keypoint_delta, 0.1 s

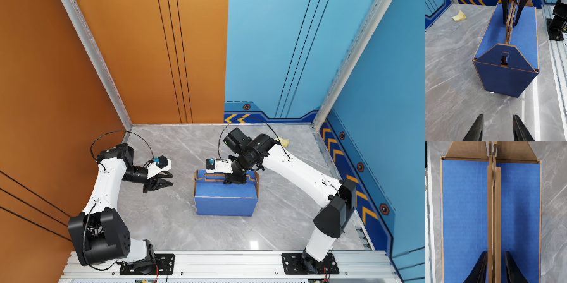R 44 673 384, -41 91 4, 2 -3 100, 23. L -171 662 377, 81 57 13, 15 1 -99, 33. Camera 875, -1 76 65, 100 1 0

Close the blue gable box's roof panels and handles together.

R502502498503501500504503491 L500500500501500495499500504
